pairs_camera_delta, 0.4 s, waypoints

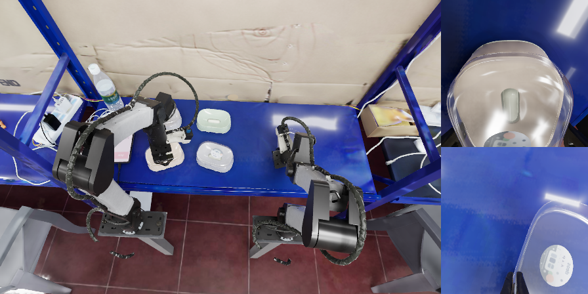R 219 13 938, -13 -26 96, 97 -23 7, 5. L -206 20 895, -3 51 86, 33 82 -47, 92. Camera 848, 2 -48 -88

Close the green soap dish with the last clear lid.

R: position x=+0 y=-5 z=-4 rotation rx=+1.1 ry=+0.1 rz=-0.1 grip=-5 | L: position x=+3 y=-14 z=-14 rotation rx=+3.8 ry=+1.4 rz=-0.8 grip=+1
